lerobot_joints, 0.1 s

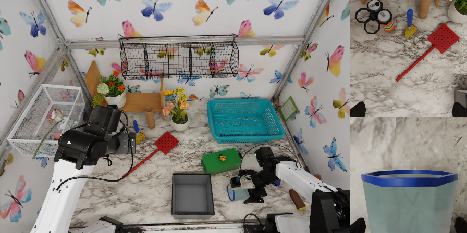R joints 5 73 35 -53 -23 -93, 162 -226 34, -5 41 -91, 100 8 -1, 91. L joints -20 68 96 -84 -10 -16, 236 253 326, 58 0 -82, -1 -100 -1, 92. Camera -132 63 886, 65 -1 -76, -2 -100 -1
{"right_j1.pos": 5.2, "right_j2.pos": 73.1, "right_j3.pos": 34.8, "right_j4.pos": -52.9, "right_j5.pos": -23.4, "right_j6.pos": -92.6, "right_grip.pos": 100, "left_j1.pos": -19.9, "left_j2.pos": 68.4, "left_j3.pos": 95.9, "left_j4.pos": -84.0, "left_j5.pos": -10.1, "left_j6.pos": -16.2, "left_grip.pos": 100}

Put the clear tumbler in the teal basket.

{"right_j1.pos": 3.3, "right_j2.pos": 71.9, "right_j3.pos": 37.8, "right_j4.pos": -57.9, "right_j5.pos": -23.0, "right_j6.pos": -94.9, "right_grip.pos": 100, "left_j1.pos": -19.9, "left_j2.pos": 68.4, "left_j3.pos": 95.9, "left_j4.pos": -84.0, "left_j5.pos": -10.1, "left_j6.pos": -16.2, "left_grip.pos": 100}
